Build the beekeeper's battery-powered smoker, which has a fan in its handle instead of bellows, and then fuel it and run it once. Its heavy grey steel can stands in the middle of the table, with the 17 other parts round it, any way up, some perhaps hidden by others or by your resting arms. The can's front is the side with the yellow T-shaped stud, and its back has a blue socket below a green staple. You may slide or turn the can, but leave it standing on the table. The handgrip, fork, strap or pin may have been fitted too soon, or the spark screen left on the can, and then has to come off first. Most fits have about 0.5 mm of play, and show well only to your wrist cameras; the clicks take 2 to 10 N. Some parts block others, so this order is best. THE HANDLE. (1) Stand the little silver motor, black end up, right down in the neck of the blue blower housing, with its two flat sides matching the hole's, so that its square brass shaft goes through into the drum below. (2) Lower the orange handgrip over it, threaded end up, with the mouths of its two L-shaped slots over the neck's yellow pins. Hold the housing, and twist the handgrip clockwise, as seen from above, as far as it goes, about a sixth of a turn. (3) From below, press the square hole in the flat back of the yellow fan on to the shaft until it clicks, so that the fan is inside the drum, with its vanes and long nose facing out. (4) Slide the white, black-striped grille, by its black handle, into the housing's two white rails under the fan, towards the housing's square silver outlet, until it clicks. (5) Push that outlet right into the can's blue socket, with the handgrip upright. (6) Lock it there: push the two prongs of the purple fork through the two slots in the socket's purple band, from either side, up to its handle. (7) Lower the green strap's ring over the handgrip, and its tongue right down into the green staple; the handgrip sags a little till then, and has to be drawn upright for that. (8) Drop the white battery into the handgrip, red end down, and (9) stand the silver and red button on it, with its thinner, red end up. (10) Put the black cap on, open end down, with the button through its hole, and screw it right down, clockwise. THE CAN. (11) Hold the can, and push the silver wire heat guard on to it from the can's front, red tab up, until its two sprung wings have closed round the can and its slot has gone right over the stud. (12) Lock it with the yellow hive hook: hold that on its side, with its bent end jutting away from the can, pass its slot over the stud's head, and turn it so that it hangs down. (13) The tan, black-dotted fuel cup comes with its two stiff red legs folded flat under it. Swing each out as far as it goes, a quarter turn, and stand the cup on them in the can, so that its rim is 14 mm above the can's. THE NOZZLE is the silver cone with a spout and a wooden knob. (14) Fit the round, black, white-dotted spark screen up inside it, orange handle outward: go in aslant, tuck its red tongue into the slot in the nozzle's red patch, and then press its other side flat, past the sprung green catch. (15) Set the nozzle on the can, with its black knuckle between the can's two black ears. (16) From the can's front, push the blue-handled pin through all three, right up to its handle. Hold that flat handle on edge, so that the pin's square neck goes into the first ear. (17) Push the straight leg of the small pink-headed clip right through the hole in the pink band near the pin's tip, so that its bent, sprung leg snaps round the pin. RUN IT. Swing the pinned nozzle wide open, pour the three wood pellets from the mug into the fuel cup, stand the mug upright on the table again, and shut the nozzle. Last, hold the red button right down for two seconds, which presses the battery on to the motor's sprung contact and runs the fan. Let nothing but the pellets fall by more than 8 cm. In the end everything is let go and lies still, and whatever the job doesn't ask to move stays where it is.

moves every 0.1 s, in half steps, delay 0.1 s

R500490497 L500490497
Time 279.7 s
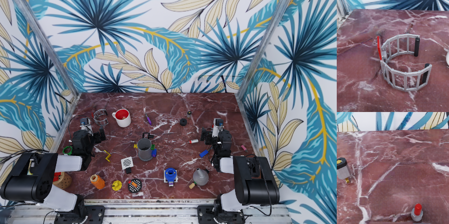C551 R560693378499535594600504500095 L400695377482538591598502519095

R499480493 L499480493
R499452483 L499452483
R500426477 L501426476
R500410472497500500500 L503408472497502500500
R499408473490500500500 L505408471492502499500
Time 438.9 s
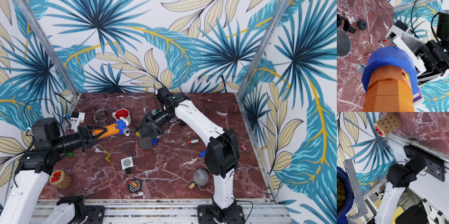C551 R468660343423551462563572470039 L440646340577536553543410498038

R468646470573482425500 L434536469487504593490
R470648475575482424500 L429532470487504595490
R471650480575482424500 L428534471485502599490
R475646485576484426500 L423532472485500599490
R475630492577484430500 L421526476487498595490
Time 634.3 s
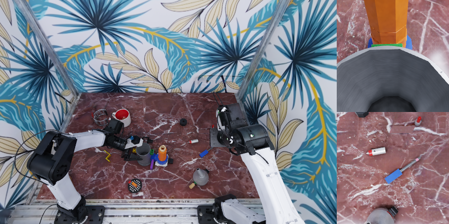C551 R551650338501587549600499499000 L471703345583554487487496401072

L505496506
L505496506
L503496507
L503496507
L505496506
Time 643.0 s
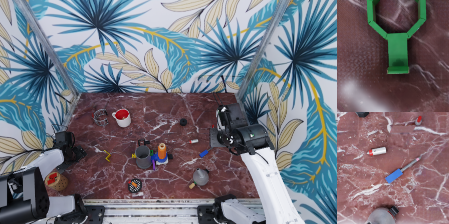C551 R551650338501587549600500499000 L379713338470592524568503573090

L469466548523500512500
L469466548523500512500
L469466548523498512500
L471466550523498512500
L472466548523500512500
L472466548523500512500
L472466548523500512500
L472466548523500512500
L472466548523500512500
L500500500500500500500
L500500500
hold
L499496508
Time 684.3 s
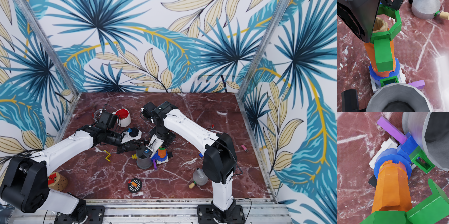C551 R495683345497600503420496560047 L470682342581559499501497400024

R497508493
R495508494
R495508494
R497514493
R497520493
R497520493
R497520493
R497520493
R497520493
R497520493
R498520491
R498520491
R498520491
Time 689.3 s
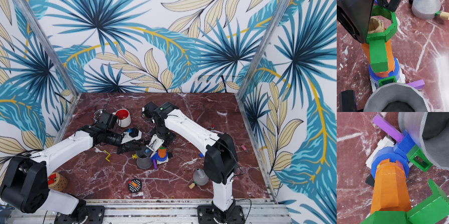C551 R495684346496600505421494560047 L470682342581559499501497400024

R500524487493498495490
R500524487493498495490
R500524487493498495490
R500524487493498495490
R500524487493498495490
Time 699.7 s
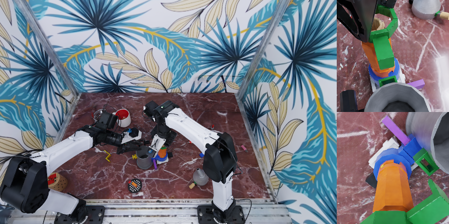C551 R496683346495600501414495551047 L470682342581559499501497400024

R497516500
R499516498
R499516498
R496516498
R496516498
R497516497
R496516498
R499516498
R497516497
R499516498
R497516497
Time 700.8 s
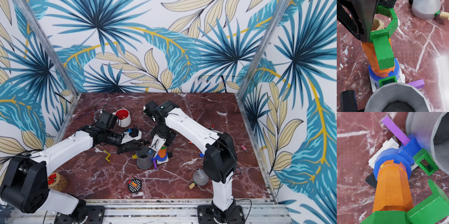C551 R496683346495600501414495550047 L470682342581559499501497400024

R497516497
R497516497
R497516497
R499516498
R499516498
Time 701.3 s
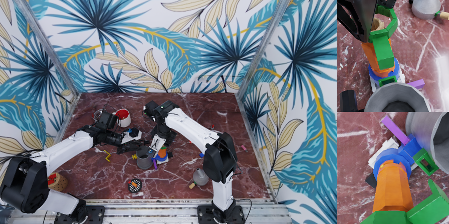C551 R496683346495600501414495550047 L470682342581559499501497400024

R499516498
R497516497
R497516497
R497516497
R497516497
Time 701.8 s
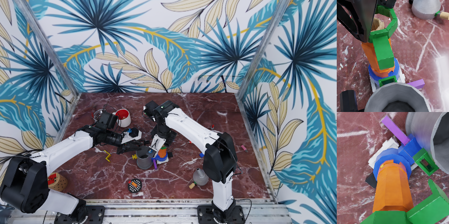C551 R496683346495600501414495550047 L470682342581559499501497400024

R497516497
R499516498
R499516498
R497516497
R497516497
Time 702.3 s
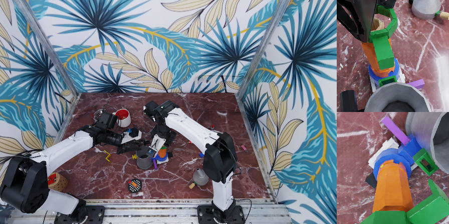C551 R496683346495600501414495550047 L470682342581559499501497400024

R497516497
R498514501493500501490
R499512506492500499490
R497512505493500501490
R498512501494500499490
R497512500
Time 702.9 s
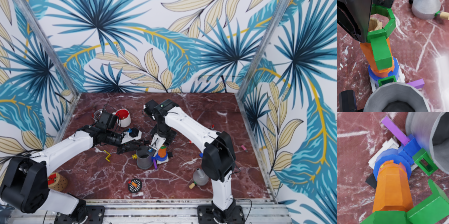C551 R496683347495600499414496550047 L470682342581559499501497400024

R498512501
R498512501
R498512501
R497512500
R498512501
R498512501
R498512501
R498512501
R498512501
R498512501
R497518500
R497524500
R497524500
R498524501
R498524501
R498524501
R497524500
R497524500
R497524500
R498524501
R498524501
R498524501
R497524500
R497524500
R497524500
R498524501
R498526501
R498526501
R497526500
R497526500
R497526500
R498526501
R498526501
R498526501
R497526500
R497526500
R497526500
R498526501
R498526501
R498526501
R497518500
R498512501
R498512501
R498512501
R498512501
R498512501
R498512501
R498512501
R498512501
R498512501
R498512501
R498512501
R498512501
R498512501
R498512501
R497518500
R497524500
R497524500
R498524501
R498524501
R498524501
R497524500
R497524500
R497524500
R498524501
R500524500
R498524501
R497524500
R497524500
R497524500
R500524500
R498524501
R498526501
R497526500
R497526500
R498526501
R498526501
R498526501
R497526500
R497526500
R497526500
R498526501
R498526501
R498526501
R497526500
R497526500
R498518501
R498512501
R498512501
R497512500
R498512501
R498512501
R498512501
R497512500
R497512500
R498512501
R498512501
R498512501
R498512501
R497512500
R498512501
R497518500
R497524500
R497524500
R498524501
R498524501
R498524501
R498524501
R497524500
R497524500
R497524500
R500524500
R500524500
R500524500
R497524500
R497524500
R499524498
R498524501
R498526501
R498526501
R497526500
R497526500
R497526500
R498526501
R498526501
R498526501
R497526500
R497526500
R497526500
R498526501
R498526501
R498526501
R498518501
R498512501
R498512501
R498512501
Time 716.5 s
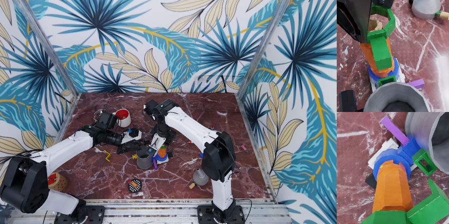C551 R496683347495600500414496550047 L470682342581559499501497400024

R498512501
R498512501
R497512500
R497512500
R497512500
R498512501
R498512501
R498512501
R498512501
R498512501
R498512501
R497518500
R497524500
R497524500
R498524501
R500524500
R500524500
R499524498
R499524498
R499524498
R500524500
R500524500
R500524500
R499524498
R499524498
R499524498
R499524498
R498524501
R498526501
R498526501
R497526500
R497526500
R497526500
R498526501
R498526501
R498526501
R497526500
R497526500
R497526500
R498526501
R498526501
R498526501
R498518501
R498512501
R498512501
R498512501
R498512501
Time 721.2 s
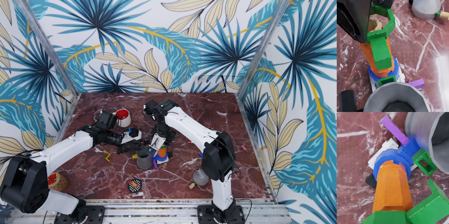C551 R496684347495600499414496550047 L470682342581559499501497400024

R497512500
R497512500
R497512500
R498512501
R498512501
R498512501
R498512501
R498512501
R498512501
R497512500
R497518500
R497524500
R498524501
R500524500
R500524500
R499524498
R499524498
R499524498
R500524500
R500524500
R500524500
R499524498
R499524498
R499524498
R500524500
R500524500
R500514500
R500504500
R500504500
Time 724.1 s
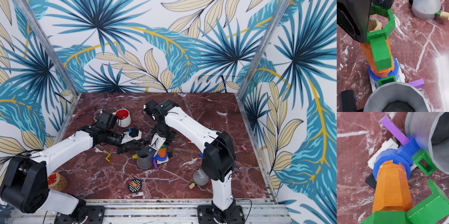C551 R496684347495600500414496550047 L470682342581559499501497400024

R498504501
R498506501
R500506500
R500506500
R500506500
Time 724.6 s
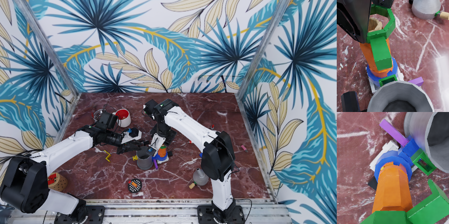C551 R495683347495600499414496550047 L470682342581559499501497400024

R498506501
R500506500
R500506500
R498506501
R498506501
R498506501
R498506501
R498506501
R498506501
R500506503
R500506503
R500506503
R498510504497494503490
R498516507497486503490
R498516507497486503490
R498516507497490503490
R497516505
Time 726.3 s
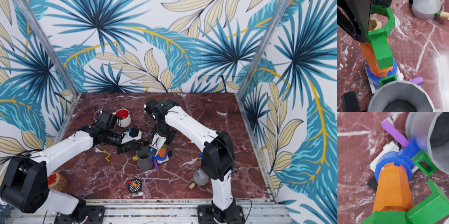C551 R496683347494600498412496546047 L470682342581559499501497400024

R497516505
R497516505
R497516505
R497516503
R497516503
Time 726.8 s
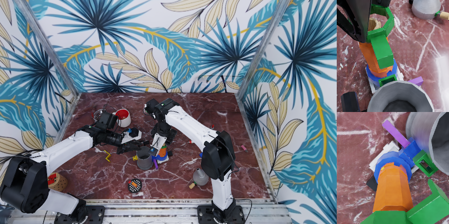C551 R496683347494600497410495544047 L470682342581559499501497400024

R497516503
R497516503
R497516503
R497516503
R497516503
R497516503
R497516503
R497516503
R497516503
R497516503
R497516503
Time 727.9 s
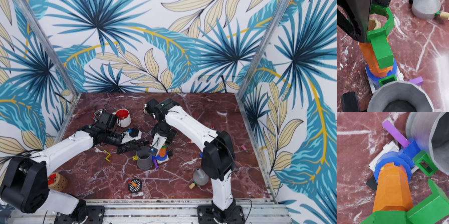C551 R496683347493600497410495544047 L470682342581559499501497400024

R497516503
R497516503
R497516503
R497516503
R497516503
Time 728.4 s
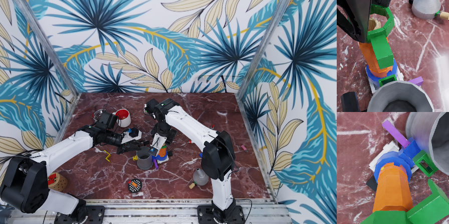C551 R496683347493600497410495544047 L470682342581559499501497400024

R497516503
R497516503
R497516503
R497516503
R497516503
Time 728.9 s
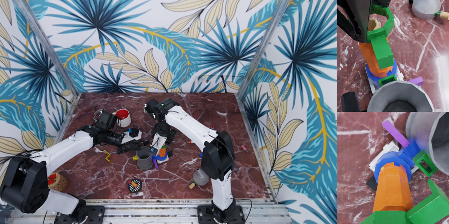C551 R496683347493600497410495544047 L470682342581559499501497400024

R497516503
R497516503
R497516503
R498516504
R497516503
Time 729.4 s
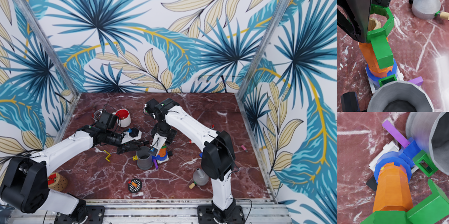C551 R496683347493600497410495544047 L470682342581559499501497400024

R497514505
R497512505
R497512505
R497512503
R498512501
R498512501
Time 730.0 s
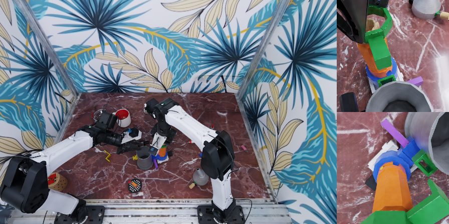C551 R495683348493600498410495544047 L470682342581559499501497400024

R498512501
R498512501
R498512501
R498512501
R498512501
R498512501
R498512501
R498512501
R498512501
R498518501
R497524500
R497524500
R500524500
R502524499
R502524499
R500524497
R500524497
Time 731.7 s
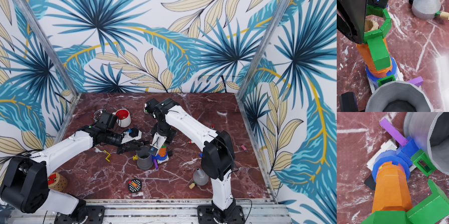C551 R495684348493600498411494544047 L470682342581559499501497400024

R500524497
R502522499
R502524499
R502524499
R500522497
R500524497
R500524497
R502524499
R500524500
R499526498
R499526498
R499526498
R500526500
R500526500
R500526500
R499526498
R499526498
R500526500
R500526500
R500526500
R499526498
R499526498
R500526500
R500526500
R500526500
R499526498
R499526498
R500526500
R500526500
R500526500
R499526498
R500526500
R500526500
R502518499
R502512499
R500512497
R499512498
R500512500
R500512500
R500512500
R500512500
R500512500
R500512500
R500512500
R500512500
R500512500
R500512500
R499512498
R499518498
R499524498
R500524500
R502524499
R502524499
R502524499
R502524499
R502524499
R500524497
R500524497
R500524497
R502524499
R502524499
R502524499
R502524499
R500524497
R500524497
R499526498
R500526500
R500526500
R502526499
R502526499
R502526499
R500526500
R499526498
R500526497
R500526497
R502526499
R502526499
R502526499
R502526499
R502526499
R502526499
R499526498
R500526497
R500526497
R502526499
R502526499
R502526499
R502526499
R502526499
R502520499
R502512499
R500512497
R502512499
R500512500
R502512499
R500512500
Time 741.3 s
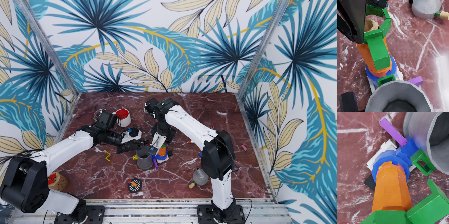C551 R495684348493600498411494544047 L470682342581559499501497400024

R500512500
R500512500
R500512500
R500512500
R500512500
R500512500
R500512500
R500512500
R500518500
R500524500
R502524499
R502524499
R502524499
R500524497
R500524497
R502524499
R502524499
R502524499
R502524499
R502524499
R502524499
R502524499
R502524499
R500524497
R500526497
R502526499
R502526499
R502526499
R502526499
R502526499
R502526499
R500526497
R500526497
R502526499
R502526499
R502526499
R502526499
R502526499
R502526499
R502520499
R502512499
R502512499
R502512499
R502512499
R502512499
R502514499
R500514500
R500512500
R502512499
R502514499
R502514499
R502514499
R502514499
R502514499
R500514500
R498512501
R500514503497504497490
R499514506497508497490
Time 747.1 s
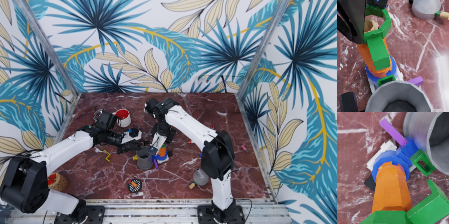C551 R495684348493600498411495544047 L470682342581559499501497400023

R502514506497506497490
R504514505497502497490
R505514503499496498490
R506514501499492498490
R505514496499494498490
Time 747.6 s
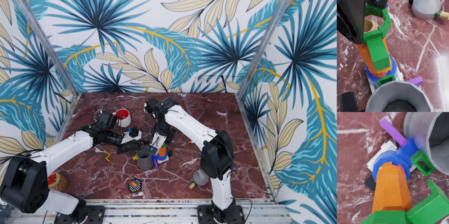C551 R495684348493600497410495544047 L470682342581559499501497400023

R503514495
R502514493497504497490
R502514493497510497490
R501514494497512497490
R498514494497510497490
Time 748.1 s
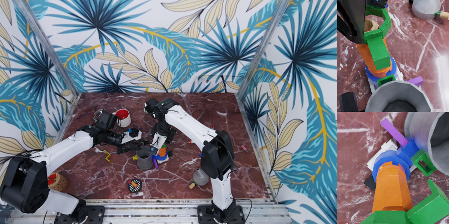C551 R495684348493600498410495544047 L470682342581559499501497400023

R497512497497502497490
R496514498497496497490
R497512500499492498490
R497512503499492498490
R498514501499496498490
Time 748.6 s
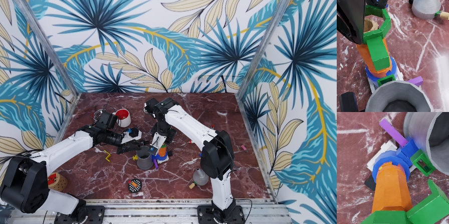C551 R495684348493600497410495544047 L470682342581559499501497400023

R503514500497504497490
R503514500
R503514500
R502514499
R503514500
R503514500
R502514499
R502514499
R503514500
R503514500
R502514499
R503514500
R502514499
R502514499
R503510500
R503506500
R503506500
R501506502
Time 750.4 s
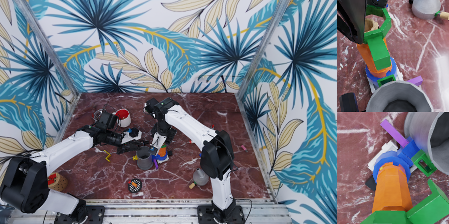C551 R495683348493600497410495543047 L470682342581559499501497400023

R501506502
R501506502
R501506502
R501506502
R501506502
R501506502
R501506502
R501506502
R501506502
R501506502
R501506502
R501506502
R501506502
R501506502
R501506502
R501506502
R500510503497500500490
R497516503497498500490
R497516503
R497516503
R497516503
R497516503
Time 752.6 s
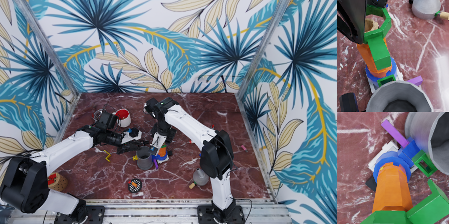C551 R495683348494600497410496543047 L470682342581559499501497400023

R497516503
R497516503
R496516501
R497516503
R497516503
R497516503
R497516503
R497516503
R497516503
R497516503
R497516503
R497516503
R497516503
R497516503
